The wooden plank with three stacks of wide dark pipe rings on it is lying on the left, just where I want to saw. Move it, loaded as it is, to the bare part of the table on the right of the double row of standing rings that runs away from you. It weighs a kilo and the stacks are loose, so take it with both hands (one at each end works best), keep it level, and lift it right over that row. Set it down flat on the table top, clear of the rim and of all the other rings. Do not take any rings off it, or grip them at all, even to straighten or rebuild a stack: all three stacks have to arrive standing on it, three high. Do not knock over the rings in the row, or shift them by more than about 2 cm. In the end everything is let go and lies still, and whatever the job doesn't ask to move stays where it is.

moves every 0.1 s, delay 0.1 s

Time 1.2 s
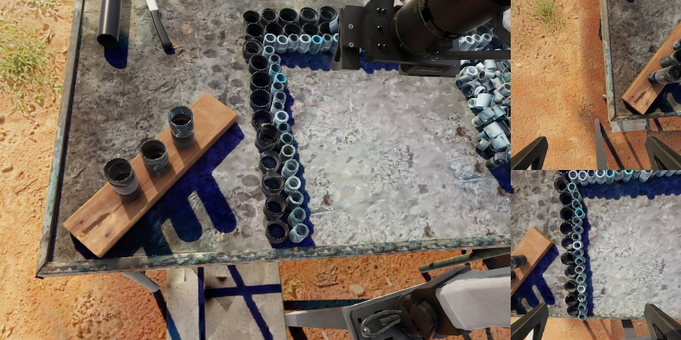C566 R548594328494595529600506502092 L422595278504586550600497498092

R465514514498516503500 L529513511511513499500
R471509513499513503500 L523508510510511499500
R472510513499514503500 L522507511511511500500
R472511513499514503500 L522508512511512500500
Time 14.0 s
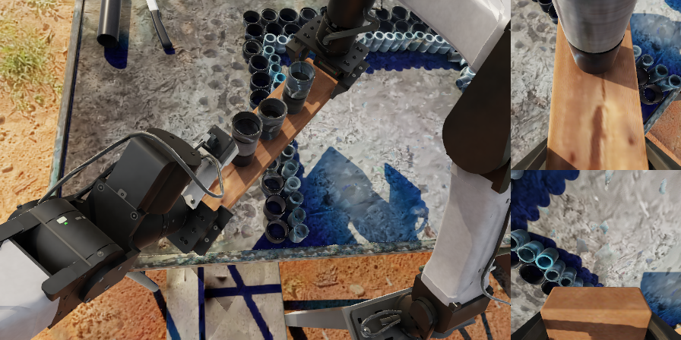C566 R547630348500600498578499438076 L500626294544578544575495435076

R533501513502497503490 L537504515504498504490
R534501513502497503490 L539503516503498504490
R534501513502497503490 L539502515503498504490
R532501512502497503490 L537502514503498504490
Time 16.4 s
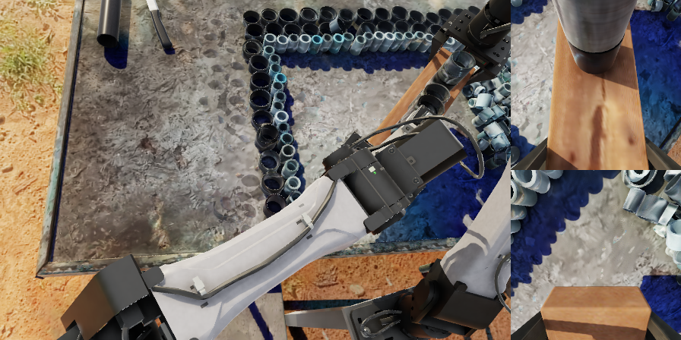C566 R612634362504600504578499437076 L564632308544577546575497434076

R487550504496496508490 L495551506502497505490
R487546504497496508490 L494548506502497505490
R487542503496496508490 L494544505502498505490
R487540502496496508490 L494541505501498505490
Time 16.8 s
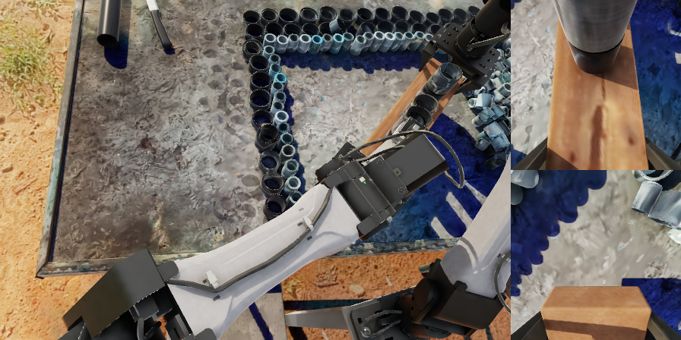C566 R612640362504600504578499437076 L565638308544577546575497434076

R487538501496497508490 L494539504501498505490
R487538501496497508490 L493539504501498505490
R487538500496497508490 L492539503501498505490
R487537500496497508490 L493538503501498505490
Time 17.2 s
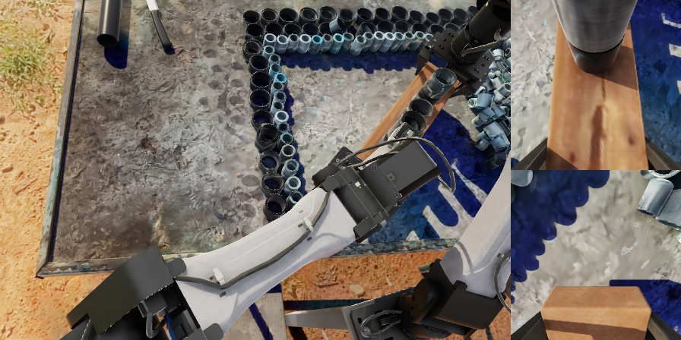C566 R612643362504600504578499437076 L565641308544577546575497434076

R486537500496497508490 L493538503501498505490
R486536500496497508490 L492538503501498505490
R486534500495497508490 L492535503501498505490
R486534500495497509490 L492535503501498505490
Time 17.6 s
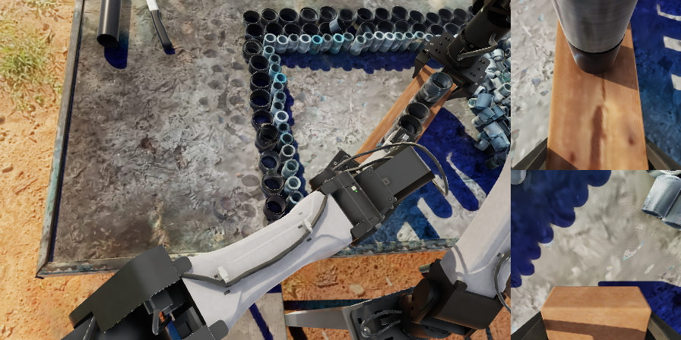C566 R612646363504600505578500438076 L565644308544577547575497434076

R486535499495497509490 L492536503501498505490
R486535499495497509490 L492537503501498505490
R486536499495497509490 L491538502501498505490
R486534498495497509490 L491535502500498506490
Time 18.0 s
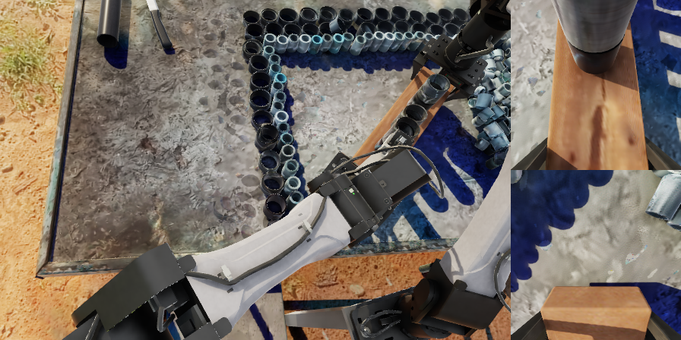C566 R613647363504600505578499438076 L565646309544576547576497435076

R486533497495497509490 L491533501500498506490
R486531497495498509490 L490531501500498506490
R485529497495498509490 L490530501500498506490
R485529497495498509490 L490529501500499506490
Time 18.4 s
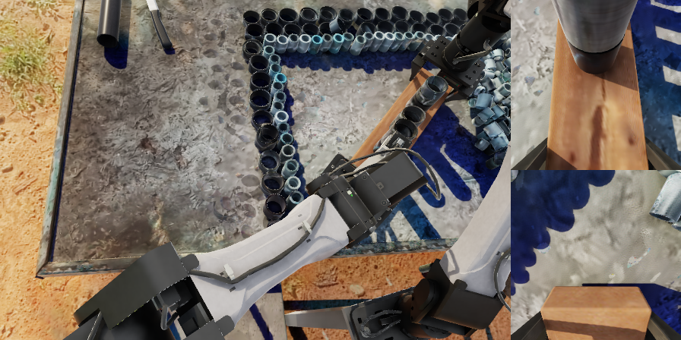C566 R613648363504600505579499438076 L565647309544576547576497435076

R486529497495498509490 L490529501500498506490
R486527496495498508490 L490527501500499506490
R487520496496498507490 L491521500500499505490
R488514495496499506490 L491518500499499505490
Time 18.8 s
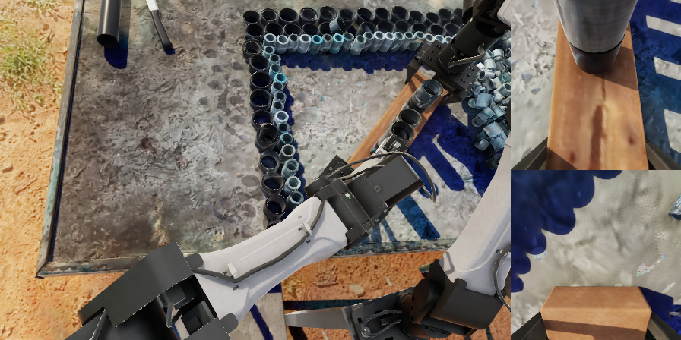C566 R612652364502600504579501439076 L565650309543576548576498435076

R489514495496499506490 L492518500499499505490
R498509498498500503504 L490514498500499506504
R507503501500502500500 L489509496500499507500
R507503501500502500514 L489509496500499507514
R506502501500502500507 L489509497500499507507
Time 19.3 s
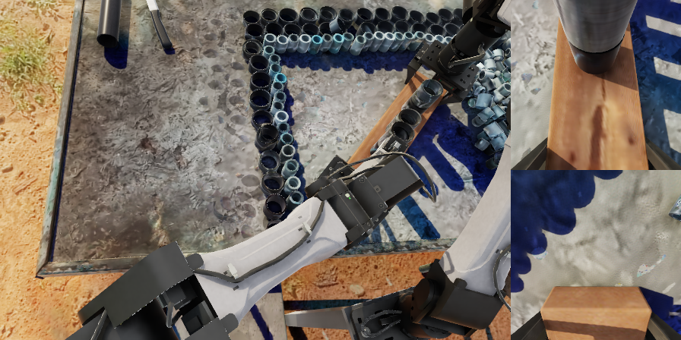C566 R611652364500600504579502439080 L565649309544576549576497435080

R508500500500503498512 L487508496499499508512
R512497499499504495506 L482513492497499511505
R513496499499504495505 L480513490496499512505
R515495498499505493500 L479513490496498512500
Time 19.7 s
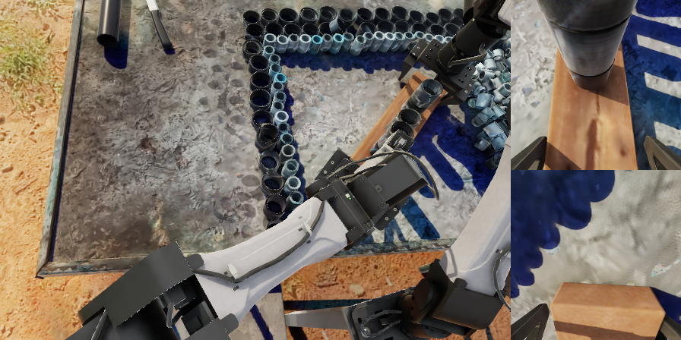C566 R610652364496600505580506441092 L568647311548572551576496435091

R515485498501505493500 L477503488496499512500
R515476499503505492500 L476494487497499511500
R517461501507506491500 L470480480497499511500
R518447502510506491500 L467464475498499510500
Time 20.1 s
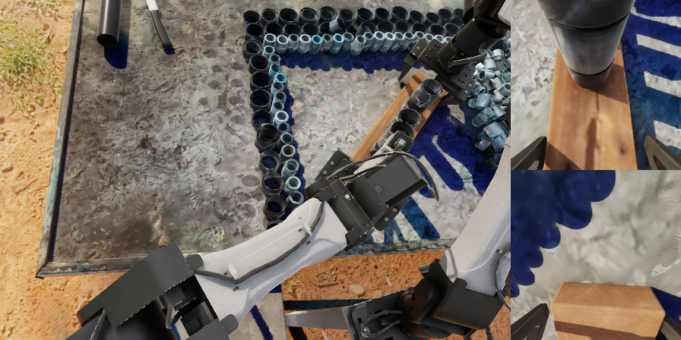C566 R610652364496600505580506441092 L566646309547573550576496435091

R520433505514506490500 L462452466499500509500
R523424508517507488500 L457449460499501509500
R525432507515507488500 L456463460497501511500
R526445506512508488500 L459478466497501511500
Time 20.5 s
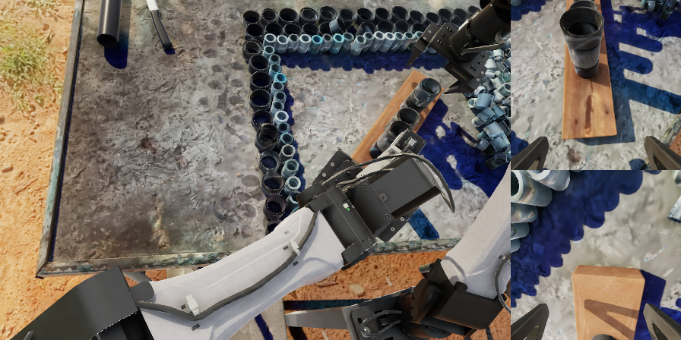C566 R609637367496598518581514442092 L561625299552569551573495432091

R526462503508508488500 L465499477496500513500
R525470501506508489500 L467516483495499515500
R525471501505508489500 L471521488495498515500
R525471501505508489500 L472521489495498515500
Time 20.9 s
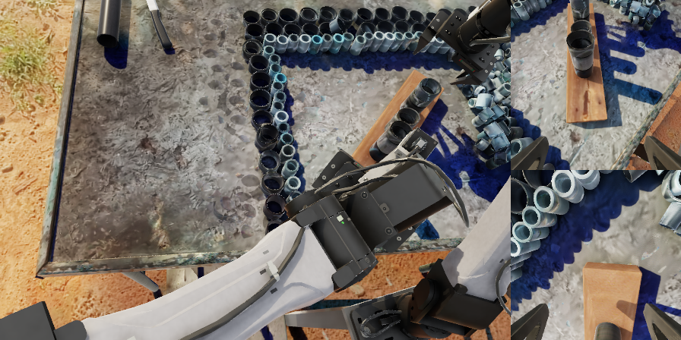C566 R609635368496598519581515443092 L559622297552569550573495432091

R525471501505508488500 L473518489495498514500
R525471501505508488500 L474517489495498514500
R525473500505508489500 L474517490495498514500
R523478499504507490500 L476514491496499513500
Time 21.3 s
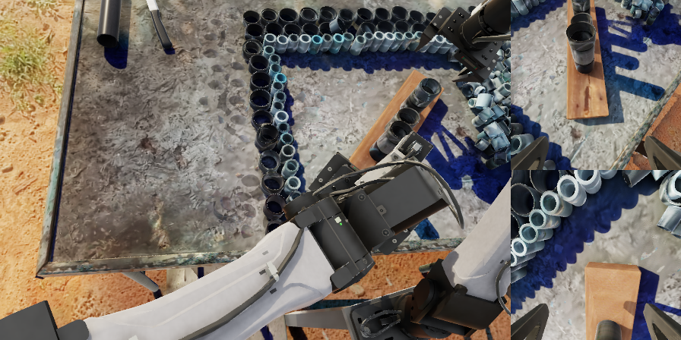C566 R610631369498597523580515442092 L558624296550571549573496432091

R520489498501506491500 L479511492497499511500
R514500498499504493500 L482510494497499510500
R508506498497503495500 L487509495497499508500
R504507498498501497500 L490509496498500506500
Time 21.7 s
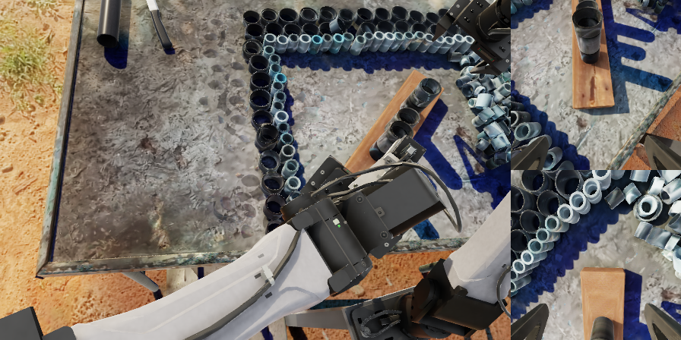C566 R615627368506597525578511438092 L553625295544575549574500433091

R502507499 L494506497498500504500
R499507499 L498504499
R498507499 L499502499
R498507499
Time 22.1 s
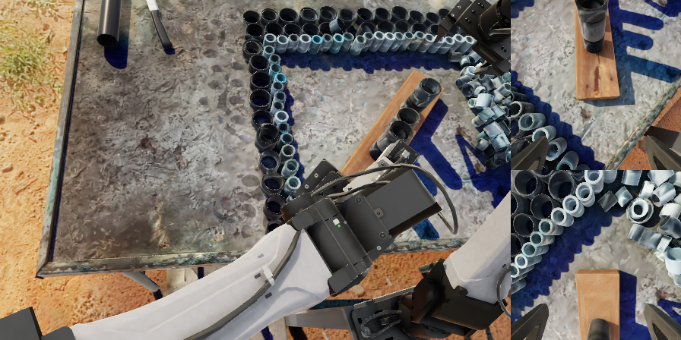C566 R615627368507597525578510438092 L552627294542577548574501433091

R498506499 L502499501
R498506499 L502499501
R498506499 L502499501
R499506499 L502499501
R499504500 L502499501
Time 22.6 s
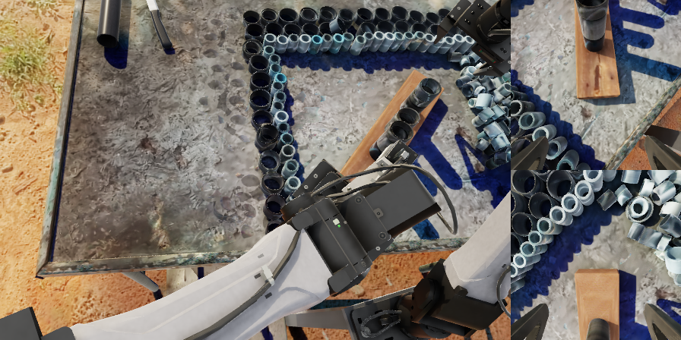C566 R615627367507597524578509438092 L552627294542577548574501433091

R499503501 L502499501
R499502502 L502499501
R500502502 L502499501
R500502502 L502499501
R499502502 L502499501
R499502502 L502499501
R500502502 L502499501
R500502501
R500502501
